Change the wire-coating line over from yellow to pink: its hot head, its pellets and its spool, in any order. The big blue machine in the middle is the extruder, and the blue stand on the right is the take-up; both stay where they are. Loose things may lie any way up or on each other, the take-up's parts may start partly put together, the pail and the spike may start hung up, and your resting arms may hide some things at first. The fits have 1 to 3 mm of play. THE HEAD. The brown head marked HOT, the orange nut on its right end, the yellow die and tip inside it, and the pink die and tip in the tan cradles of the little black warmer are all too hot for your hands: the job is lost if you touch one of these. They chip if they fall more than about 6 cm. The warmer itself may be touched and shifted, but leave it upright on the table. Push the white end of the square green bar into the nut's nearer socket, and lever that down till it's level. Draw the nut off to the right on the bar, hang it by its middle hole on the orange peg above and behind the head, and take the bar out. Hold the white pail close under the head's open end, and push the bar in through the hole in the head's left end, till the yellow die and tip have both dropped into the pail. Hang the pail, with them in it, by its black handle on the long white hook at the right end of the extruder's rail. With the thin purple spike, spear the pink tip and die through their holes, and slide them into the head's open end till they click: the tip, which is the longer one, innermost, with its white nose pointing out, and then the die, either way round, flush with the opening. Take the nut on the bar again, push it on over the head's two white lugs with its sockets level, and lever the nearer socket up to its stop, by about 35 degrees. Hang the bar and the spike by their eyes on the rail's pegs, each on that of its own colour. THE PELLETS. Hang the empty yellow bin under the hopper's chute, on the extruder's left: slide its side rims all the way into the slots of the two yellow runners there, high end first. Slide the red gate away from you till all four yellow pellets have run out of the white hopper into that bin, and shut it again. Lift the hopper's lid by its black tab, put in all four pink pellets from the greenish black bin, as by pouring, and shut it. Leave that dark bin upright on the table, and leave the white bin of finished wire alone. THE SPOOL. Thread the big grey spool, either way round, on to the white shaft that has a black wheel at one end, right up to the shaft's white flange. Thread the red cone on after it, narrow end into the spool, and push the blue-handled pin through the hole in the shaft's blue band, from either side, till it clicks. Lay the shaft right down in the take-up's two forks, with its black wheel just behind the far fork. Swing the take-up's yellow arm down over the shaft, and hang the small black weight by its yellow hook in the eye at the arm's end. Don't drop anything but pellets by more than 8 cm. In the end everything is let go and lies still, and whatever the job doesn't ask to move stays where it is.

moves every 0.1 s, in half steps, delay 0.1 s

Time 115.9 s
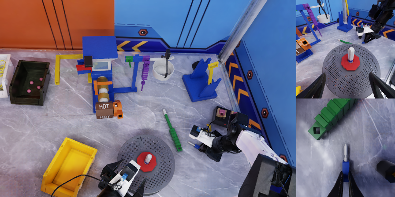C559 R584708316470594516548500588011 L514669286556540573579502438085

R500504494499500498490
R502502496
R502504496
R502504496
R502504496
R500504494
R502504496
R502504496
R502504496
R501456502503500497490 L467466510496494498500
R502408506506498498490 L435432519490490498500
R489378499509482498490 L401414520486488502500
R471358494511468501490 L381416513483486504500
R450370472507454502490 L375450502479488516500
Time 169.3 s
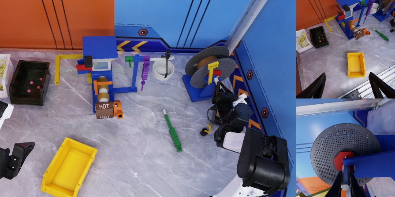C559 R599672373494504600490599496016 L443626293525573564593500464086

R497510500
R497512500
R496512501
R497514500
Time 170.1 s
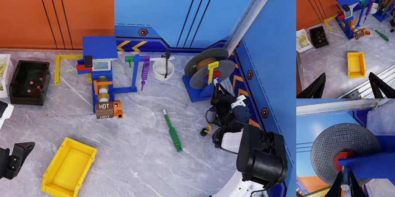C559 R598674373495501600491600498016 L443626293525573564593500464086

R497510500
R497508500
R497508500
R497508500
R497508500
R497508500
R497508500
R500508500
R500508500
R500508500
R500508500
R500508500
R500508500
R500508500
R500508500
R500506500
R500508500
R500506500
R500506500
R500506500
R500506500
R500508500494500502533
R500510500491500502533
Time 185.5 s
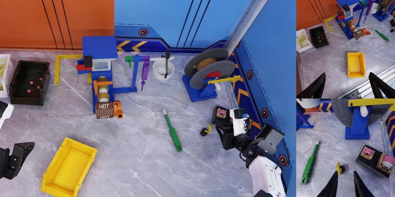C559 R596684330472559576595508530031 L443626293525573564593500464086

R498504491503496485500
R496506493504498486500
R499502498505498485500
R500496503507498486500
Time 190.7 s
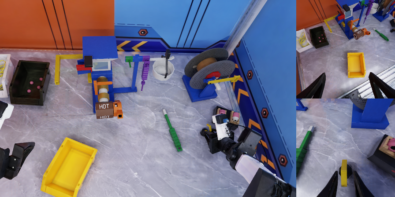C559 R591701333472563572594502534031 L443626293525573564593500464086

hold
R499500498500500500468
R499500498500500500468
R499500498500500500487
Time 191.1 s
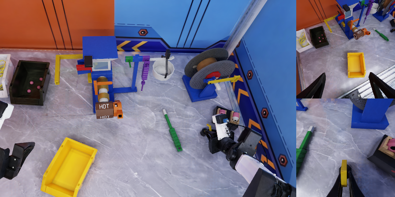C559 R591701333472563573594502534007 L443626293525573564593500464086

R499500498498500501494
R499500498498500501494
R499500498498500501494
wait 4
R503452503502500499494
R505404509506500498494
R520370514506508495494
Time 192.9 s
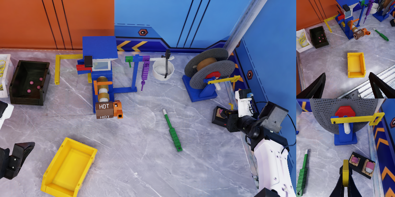C559 R604673343490568573599501513007 L443626293525573564593500464086

R572456583521518490494
R562450571522514489494
R561460574523512490494
R561474577522512492494
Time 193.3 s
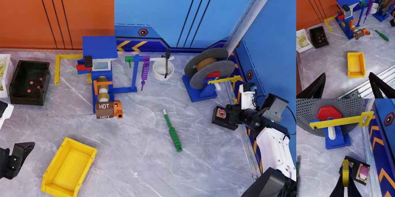C559 R610675350494568573600502506007 L443626293525573564593500464086

R565486581522514492494
R555492576520512493494
R543484568520508493494
R536472566522506492494
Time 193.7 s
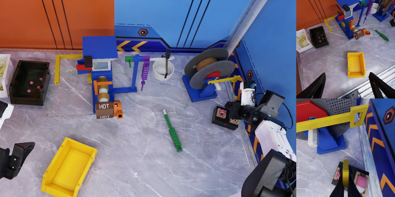C559 R615683357495569572600505501007 L443626293525573564593500464086

R531466563522504492494
R527464556521502490494
R522462553521502490494
R519460552519500489494
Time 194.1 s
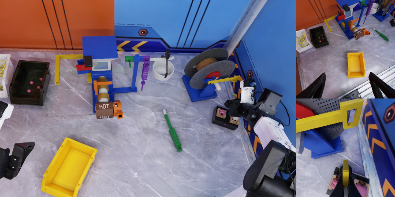C559 R616685361496569572600506500007 L443626293525573564593500464086

R519458552519500489494
R519456552519500489494
R519458552518502490494
R519458547518502490494
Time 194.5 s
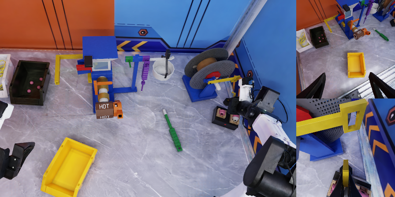C559 R616686364496569572600506500007 L443626293525573564593500464086

R520458541518502490494
R520456535518500490494
R520454535518500490494
R520454535518500490494
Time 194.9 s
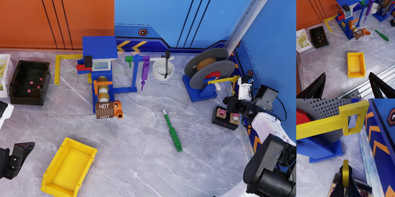C559 R616686365496569573600506499007 L443626293525573564593500464086

R518460530518500490494
R511474519512500492494
R507488508506500495494
R503494503
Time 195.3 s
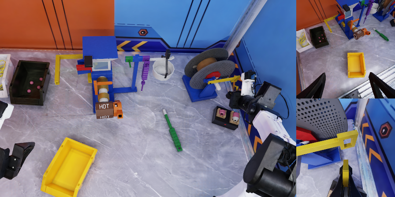C559 R618681369499564577600503500007 L443626293525573564593500464086

hold
hold
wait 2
R501496507
R503494513503498497494
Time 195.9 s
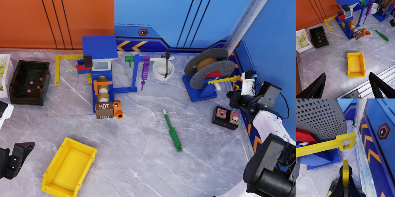C559 R619681369499563577600502499007 L443626293525573564593500464086

R504494517
R500502513
R499506514
R497506515
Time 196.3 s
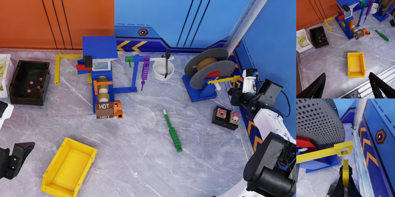C559 R620679372500562579600501500007 L443626293525573564593500464086

R497506515
R497506508
R497508503
R496508498
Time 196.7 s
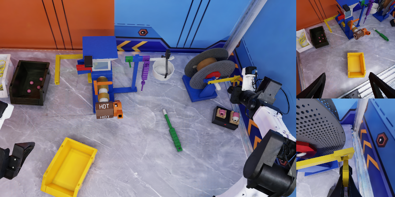C559 R620679374500561579600500500007 L443626293525573564593500464086

R499508498
R499508498
R499508498
R497508497
R497506497
R497504497
R497504497
R497504497
R497504497
R499504498
hold
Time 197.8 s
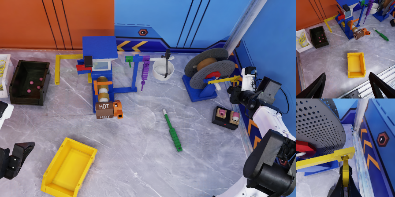C559 R620680374499562578600500500007 L443626293525573564593500464086

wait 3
R498502501
R498504501497502500494
hold
hold
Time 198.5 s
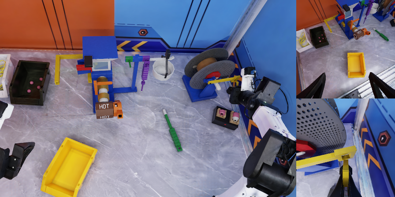C559 R619681374499563578600501500007 L443626293525573564593500464086

hold
R504496502
R504496502
R503496500
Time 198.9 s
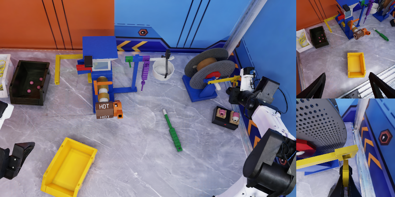C559 R619681374500563577600500500007 L443626293525573564593500464086

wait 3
R501500504
R501498507
R502500511
R499502511
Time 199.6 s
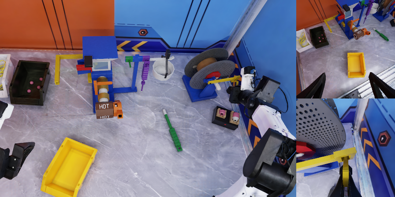C559 R620680375500563578600500499007 L443626293525573564593500464086

R498504513
R496504517
R496502514
R497502515
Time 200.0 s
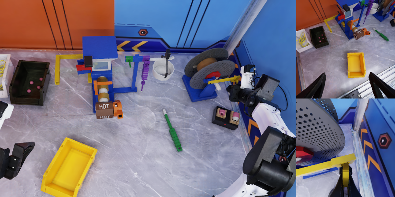C559 R620680377500563578600500500007 L443626293525573564593500464086

R499504514
R498506513
R498512510
R498516504
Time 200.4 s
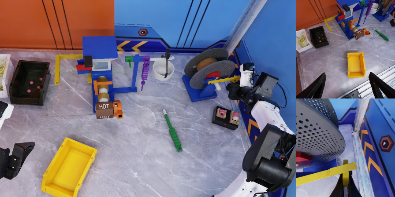C559 R620682379500564577600501500007 L443626293525573564593500464086

R498512504
R498508504
R498504504
R498502504
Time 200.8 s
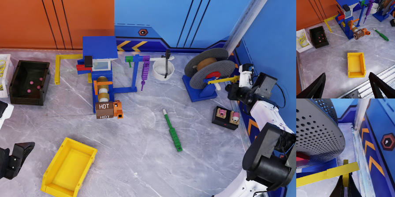C559 R620682379500564577600501499007 L443626293525573564593500464086

R498502504
R498502504
R498502501
R497504500
R499506498
R497508497
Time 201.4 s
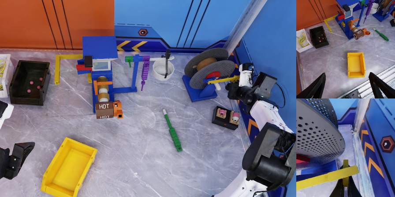C559 R620681380500563578600500500007 L443626293525573564593500464086

R498510494
R498510494
R499508496
hold
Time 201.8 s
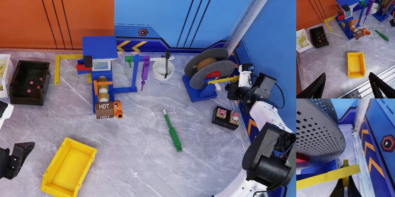C559 R619683379500563578600500500007 L443626293525573564593500464086

hold
R499502498499500498526
R499502498499500498526
R499502498497500500519
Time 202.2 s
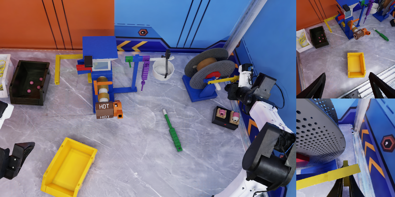C559 R620682380500562578600500500031 L443626293525573564593500464086

R499504496
R499504496
R499504496
R499504496
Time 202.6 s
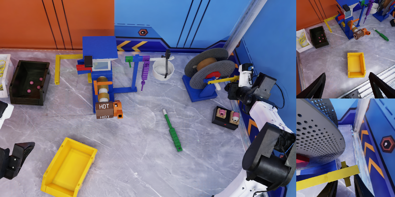C559 R620682380501563578600500499031 L443626293525573564593500464086

R497502497
hold
hold
R501496502
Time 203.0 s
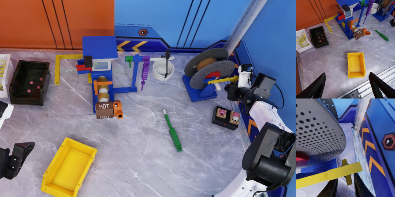C559 R619683379500564577600501499031 L443626293525573564593500464086

R503494503
R503494503
R503494503
R503494503
R503494503
R503496503
hold
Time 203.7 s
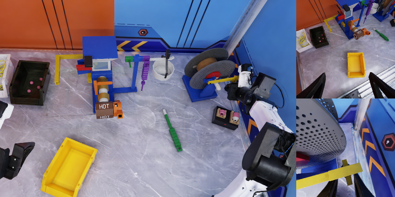C559 R619683379500564577600500499031 L443626293525573564593500464086

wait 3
R505472469503500500500
R509442437
R499438411505498496512
R489440396506496495512
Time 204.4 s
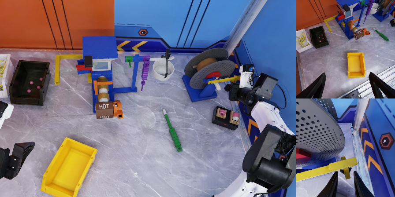C559 R621676372503563578600498498039 L443626293525573564593500464086

R480466419506492495507
R457494432499488496500
R439510436496486495500
R424510428498486494500
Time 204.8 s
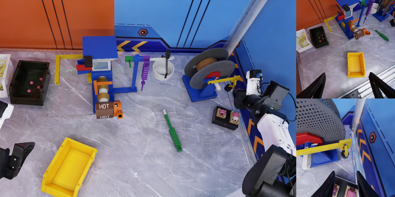C559 R618674362503562578600495501043 L443626293525573564593500464086

R440498446500488494500
R440494452499490496500
R440500452497492497500
R424514439492492499500
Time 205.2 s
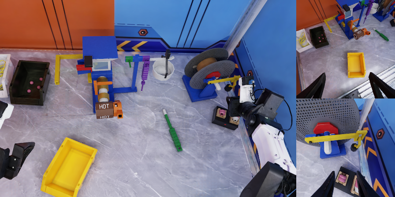C559 R609672356500562579599492507043 L443626293525573564593500464086

R418520433490492501500
R422524435491494502500
R428532435490494504500
R428542435490496506500
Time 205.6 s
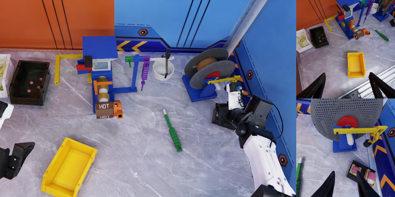C559 R595673347495563577599491514043 L443626293525573564593500464086

R428546438490496506500
R431546441491496505500
R432546445491494505500
R434546448494496505500
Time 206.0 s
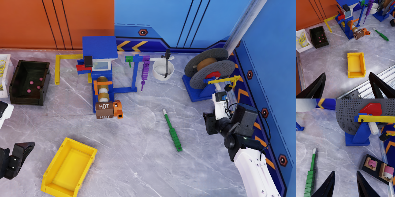C559 R583678340490566574598493520043 L443626293525573564593500464086

R437546452494496505500
R438550453494496505500
R442548458494498505500
R445548461497498505500
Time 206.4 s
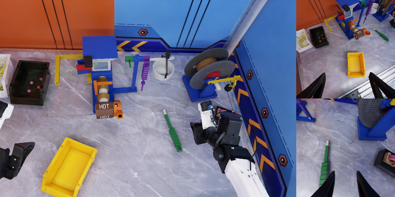C559 R572686333484569570596495527043 L443626293525573564593500464086

R464536470
R472530477498504504500
R476524481500504503500
R475526480
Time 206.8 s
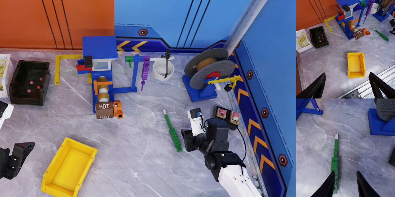C559 R565690329481571568595497530043 L443626293525573564593500464086

R480528477498502504500
R486524481
R488518486
R488516486500502503500
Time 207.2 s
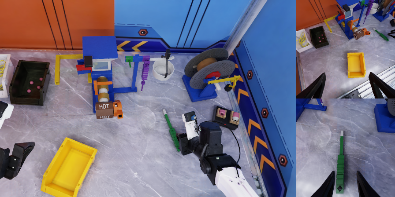C559 R561693326480572567595498531043 L443626293525573564593500464086

R490516485
R490518485
R490520482
R495516485
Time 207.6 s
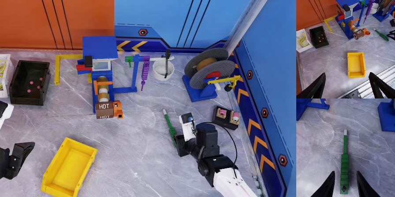C559 R559695325479572566595499532043 L443626293525573564593500464086

R501512492
R503508495
R502508493
R502510490
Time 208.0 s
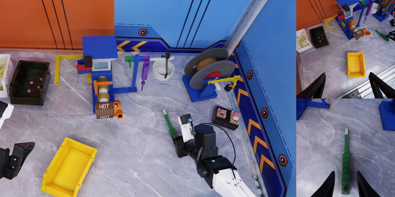C559 R559695325479572566595499531043 L443626293525573564593500464086

R502510490
R502508493
hold
hold
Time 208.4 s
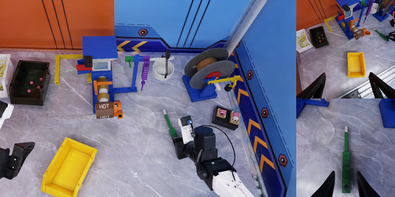C559 R559696324480572567595499530043 L443626293525573564593500464086

hold
hold
hold
R500522506497500500500
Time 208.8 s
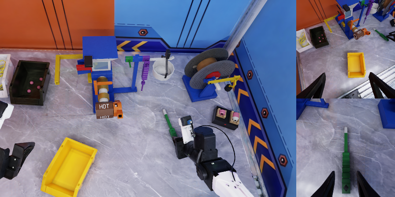C559 R559696324480571567595499530043 L443626293525573564593500464086

R498538510496500501500
R498546513493500501500
R496538520
R494520526504500502500
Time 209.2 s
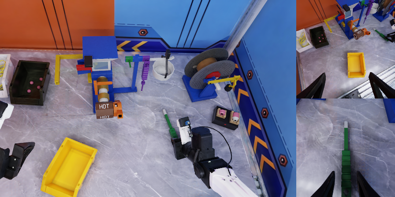C559 R559703325480574564596500530043 L443626293525573564593500464086

R494514526507500502500
R494506521505500503500
R494506518
R496508517504500502500
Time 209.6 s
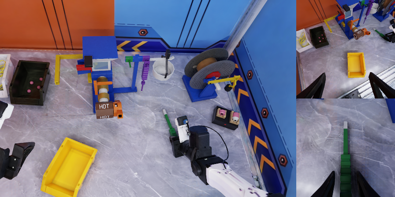C559 R558704328480572566596500529043 L443626293525573564593500464086

R496512517
R494514518
R495514515
R496508511
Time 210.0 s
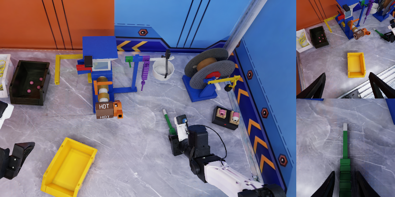C559 R558707330479572566596500530043 L443626293525573564593500464086

R498502507
R500500506
R498502504
R500502503
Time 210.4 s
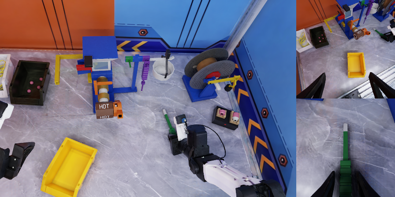C559 R557706330479571567596500530043 L443626293525573564593500464086

R500504503
hold
hold
R500496503
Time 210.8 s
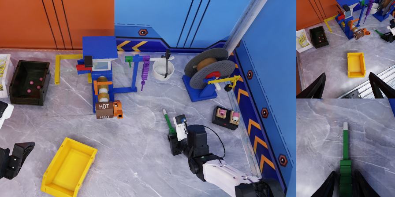C559 R557707330479572566596500530043 L443626293525573564593500464086

R498496504
R500496506
R498496504
R500496503
R500496503
R498496504
R500496503
R500496503
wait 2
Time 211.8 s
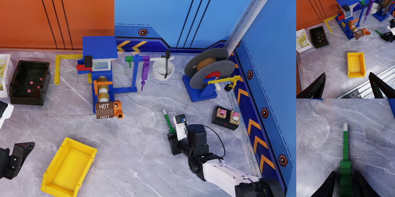C559 R557707331479572567596500530043 L443626293525573564593500464086

R500500500501500502465
R500500500501500502465
R500500500501500502482
R500500500500500500489
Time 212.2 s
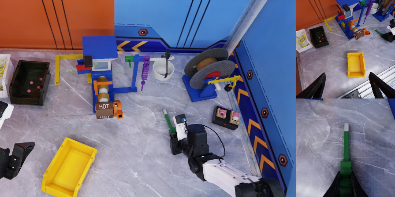C559 R557707331479572567596500530020 L443626293525573564593500464086

R500500500500500500489
R500500500500500500489
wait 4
R500456506504500502490
R496412511507500502490
R469406503508498503490
R441426493
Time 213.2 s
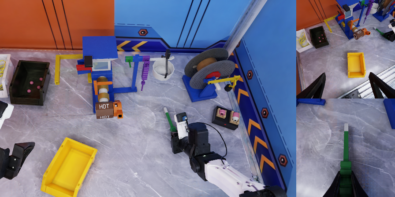C559 R556696333478567571596500530020 L443626293525573564593500464086

R447480475494498500490
R450518467483502496490
R450520472486506493490
R449514481489506494490
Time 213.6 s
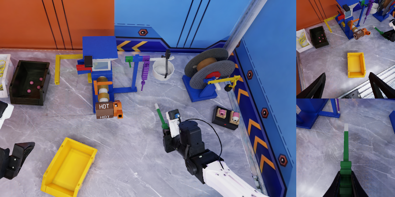C559 R544695329475569567594501534020 L443626293525573564593500464086

R439506481493506495490
R440498486497510497490
R447494488500510497490
R451498489500508497490
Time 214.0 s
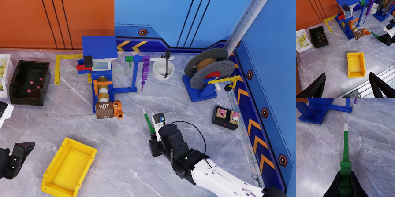C559 R531696324473572564593501538020 L443626293525573564593500464086

R464500495500510497490
R468502493502510496490
R471500494502508496490
R483498499503508497490
